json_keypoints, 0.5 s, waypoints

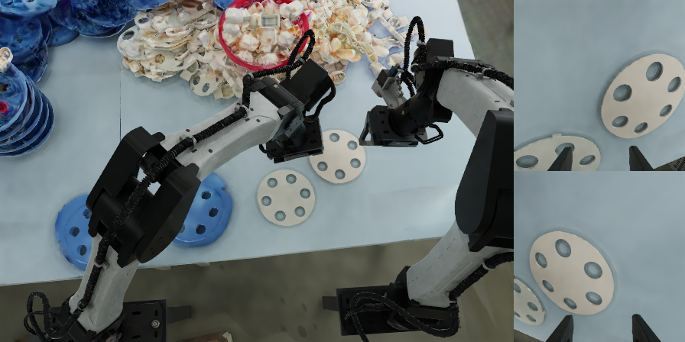R 318 -261 60, 0 32 -95, 3 -95 -32, 46. L 305 -118 57, -2 -32 -95, 4 -95 32, 46. Camera 34 -17 829, 29 -1 -96, -6 -100 -1
{"right": {"points": [317.7, -299.9, 173.9, 317.3, -229.6, 71.2, 319.2, -292.3, 49.7]}, "left": {"points": [307.3, -80.2, 170.4, 306.6, -149.7, 67.1, 303.9, -87.3, 46.2]}}

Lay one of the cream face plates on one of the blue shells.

{"right": {"points": [319.8, -294.0, 160.3, 316.1, -219.2, 60.8, 318.8, -280.6, 36.6]}, "left": {"points": [313.8, -94.2, 158.8, 316.8, -167.7, 58.4, 312.8, -105.9, 34.9]}}
